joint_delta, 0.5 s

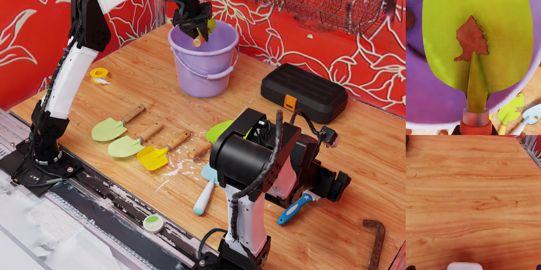R joints 5 83 17 39 16 -1, 351 -318 69, 88 -19 -44, -15 -98 13, 92. L joints -18 126 139 -85 3 -50, 447 149 221, 31 -15 -94, 49 -83 29, 20. Camera -440 -563 856, 59 47 -66, 63 -78 1

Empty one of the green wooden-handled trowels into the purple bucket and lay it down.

L563489463572641319488
